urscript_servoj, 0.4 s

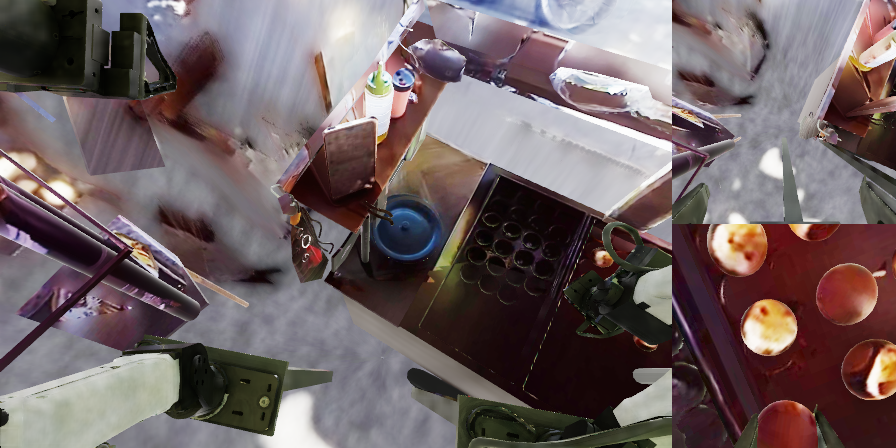R joints -30 150 42 38 5 14, 268 -396 51, 26 -24 -94, -69 -72 -1, 31. L joints 13 78 98 -85 7 11, 274 273 581, 45 -2 -90, 1 -100 3, 92. Camera 61 4 829, 36 15 -92, 17 -98 -9
servoj([-0.5232, 2.6231, 0.7344, 0.6635, 0.0828, 0.2371]) # right
rq_move(170) # right
servoj([0.2218, 1.3586, 1.7189, -1.4910, 0.1271, 0.1846]) # left
rq_move(0) # left

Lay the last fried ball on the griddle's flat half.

servoj([-0.5469, 2.7341, 0.8023, 0.7014, 0.1031, 0.2470]) # right
rq_move(174) # right
